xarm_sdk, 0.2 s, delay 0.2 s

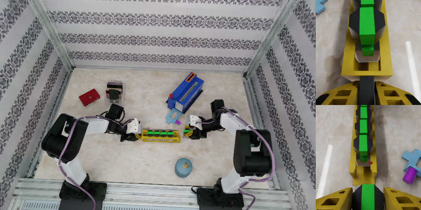R 281 -159 89, 1 77 -64, 100 1 4, 30. L 272 80 29, 1 -76 -65, -100 -1 0, 12. Camera -121 -27 954, 53 2 -85, 5 -100 1
right.set_servo_cartesian([280.6, -159.4, 88.6, 176.5, -50.0, 93.5])
right.set_gripper_position(273)
left.set_servo_cartesian([271.9, 79.9, 29.5, -179.6, -49.2, -89.7])
left.set_gripper_position(110)

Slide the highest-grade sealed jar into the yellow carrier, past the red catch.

right.set_servo_cartesian([275.6, -146.3, 75.1, 179.0, -49.7, 90.9])
right.set_gripper_position(0)
left.set_servo_cartesian([272.1, 79.9, 29.4, -179.5, -49.2, -89.8])
left.set_gripper_position(0)
